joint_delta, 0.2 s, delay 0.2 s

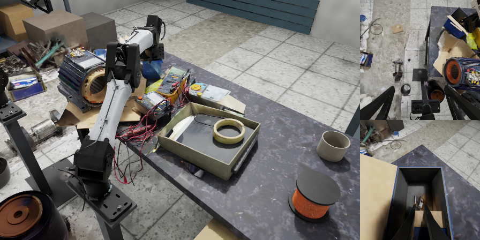R joints 30 159 151 -39 -12 -12, 579 62 60, 48 51 -71, 71 -70 -2, 17. L joints 12 78 97 -83 7 11, 279 342 293, 45 -2 -89, -1 -100 2, 95. Camera -205 -760 635, 59 50 -64, 64 -76 0

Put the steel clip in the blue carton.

R502488493514504499497
